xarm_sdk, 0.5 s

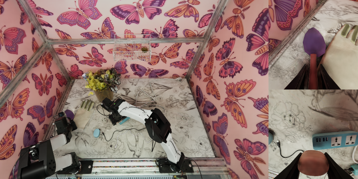R 274 55 76, 19 7 -98, 56 -83 5, 57. L 271 419 25, 66 35 -67, 47 -88 0, 36. Camera -120 -58 888, 63 0 -77, -1 -100 -1
right.set_servo_cartesian([273.8, 55.4, 76.3, 177.2, -11.1, 34.4])
right.set_gripper_position(513)
left.set_servo_cartesian([271.3, 418.8, 24.9, 179.7, -48.2, 28.3])
left.set_gripper_position(319)

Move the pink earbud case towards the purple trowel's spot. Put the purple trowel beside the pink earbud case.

right.set_servo_cartesian([275.0, 57.0, 79.2, 177.1, -11.6, 34.4])
right.set_gripper_position(338)
left.set_servo_cartesian([271.8, 419.0, 21.9, 179.6, -48.4, 28.3])
left.set_gripper_position(0)
